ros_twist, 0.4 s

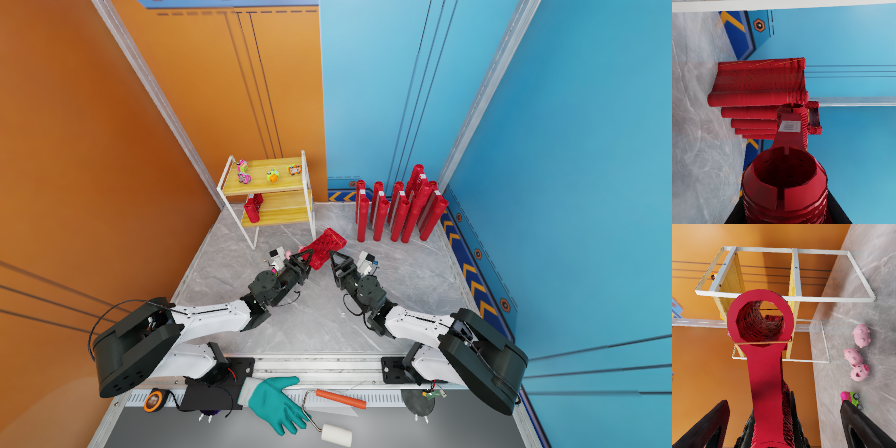R 291 -52 191, 82 57 -3, 0 -6 -100, 78. L 306 24 198, 81 -59 -2, 1 -1 100, 36. Camera -54 -62 794, 64 0 -77, 0 -100 0

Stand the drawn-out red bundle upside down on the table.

right_twist: {linear: {x: 0.046, y: 0.035, z: 0.001}, angular: {x: 0.00, y: -0.01, z: 0.01}}
right_gripper: {position: 0.016}
left_twist: {linear: {x: -0.001, y: -0.001, z: -0.002}, angular: {x: 0.01, y: 0.01, z: -0.01}}
left_gripper: {position: 0.000}
